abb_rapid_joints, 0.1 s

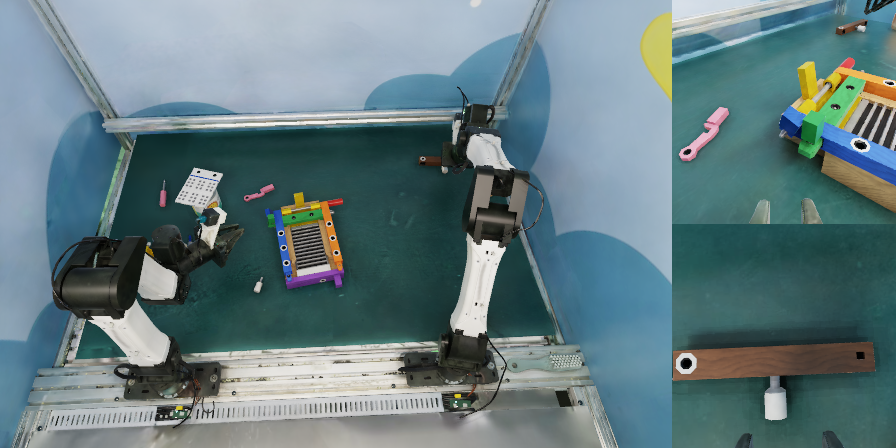R joints -11 134 110 -35 -3 -6, 564 -415 66, 51 -5 -86, -9 -100 0, 34. L joints -2 98 17 63 42 12, 338 181 94, 68 -69 -24, -71 -71 0, 16. Camera -196 -40 946, 54 -3 -84, -5 -100 0
T_ROB_R: MoveAbsJ [-11.5,133.8,109.6,-35.0,-3.3,-5.9], vmax, fine, tool0;
T_ROB_R: g_MoveTo 33.9;
T_ROB_L: MoveAbsJ [-2.1,98.4,16.6,63.2,41.7,12.0], vmax, fine, tool0;
T_ROB_L: g_MoveTo 15.5;

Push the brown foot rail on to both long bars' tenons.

T_ROB_R: MoveAbsJ [-11.3,134.0,107.9,-33.6,-4.3,-6.9], vmax, fine, tool0;
T_ROB_R: g_MoveTo 34.4;
T_ROB_L: g_MoveTo 14.6;
